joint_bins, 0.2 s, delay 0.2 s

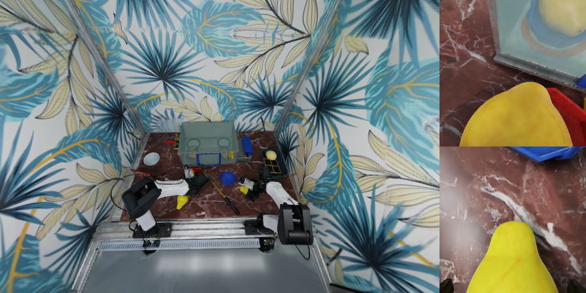R joints -2 70 30 -39 -21 -63, 205 -256 34, 18 35 -92, 89 -46 0, 92. L joints -51 100 47 -17 -50 -66, 305 129 56, 73 30 -61, 39 -92 3, 64. Camera -105 -34 923, 60 -4 -80, -3 -100 3

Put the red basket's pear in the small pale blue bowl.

128 128 128 128 128 128 249 128 129 130 126 127 126 63
